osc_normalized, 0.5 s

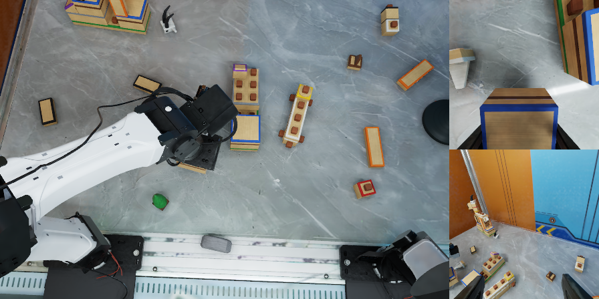R 248 -339 361, 80 59 -10, 58 -80 -12, 71. L 208 106 79, 22 -5 -97, -25 -97 -1, 64. Camera -30 42 792, 32 0 -95, 4 -100 1

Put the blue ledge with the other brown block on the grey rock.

[0.000, 0.000, 0.000, 0.000, 0.000, 0.000, -0.51, 0.317, -0.270, 0.240, -0.007, 0.001, 0.128, 0.51]
